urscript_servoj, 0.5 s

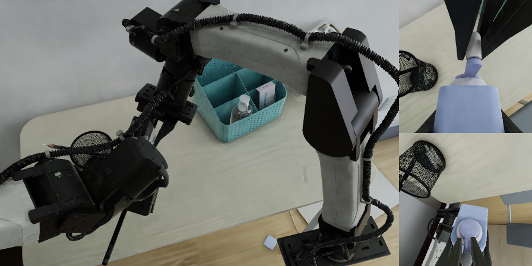R joints 40 111 100 -77 -35 69, 229 4 176, -34 46 -82, -53 -81 -24, 11. L joints -69 76 53 -39 -23 -33, 172 41 149, 52 -27 -81, -50 -86 -3, 57. Camera -119 1 739, 52 -13 -85, -23 -97 1
servoj([0.6904, 1.9457, 1.7502, -1.3385, -0.6095, 1.2114]) # right
rq_move(225) # right
servoj([-1.2109, 1.3204, 0.9332, -0.6892, -0.4039, -0.5702]) # left
rq_move(101) # left

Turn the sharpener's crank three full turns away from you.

servoj([0.7150, 2.0383, 1.8227, -1.2828, -0.6213, 1.2673]) # right
rq_move(229) # right
servoj([-1.2117, 1.3184, 0.9310, -0.6743, -0.3806, -0.5663]) # left
rq_move(214) # left
